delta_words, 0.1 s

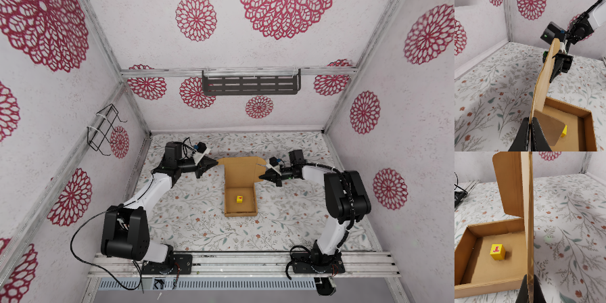R 147 778 474, -95 32 6, 8 7 99, 2. L -67 658 473, 91 28 31, 34 -4 -94, 5. Camera 891, -2 78 63, 100 2 0

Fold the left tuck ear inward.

R tipaway 0 close 2 L right 1 down 3 near 1 tipaway 0 close 5
